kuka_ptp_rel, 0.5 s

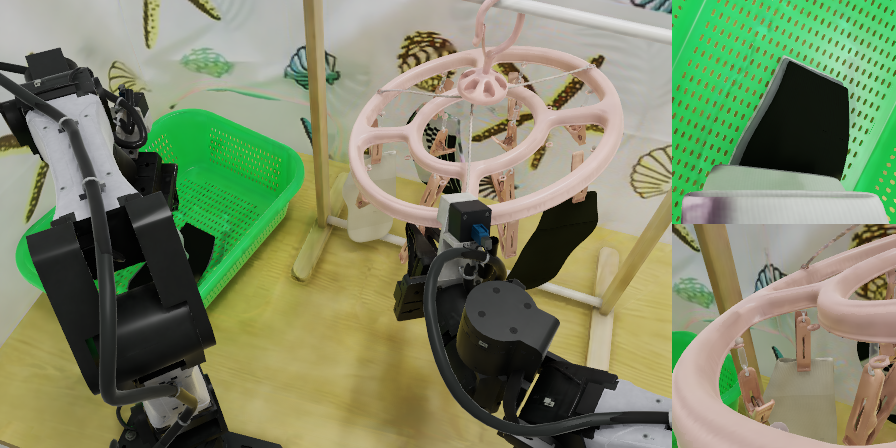R joints 69 55 24 28 42 7, 212 21 252, 88 47 -3, 47 -88 -9, 12. L joints 41 77 67 -64 16 29, 240 378 165, 39 -2 -92, 15 -98 8, 79. Camera -222 12 780, 62 14 -77, 24 -97 1

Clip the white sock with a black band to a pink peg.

R: PTP_REL {A1 0.17, A2 9.98, A3 3.52, A4 7.23, A5 3.11, A6 -3.77}
R: GRIP(8.0)
L: PTP_REL {A1 6.03, A2 -9.81, A3 -0.48, A4 0.80, A5 9.43, A6 -2.06}
L: GRIP(72.7)
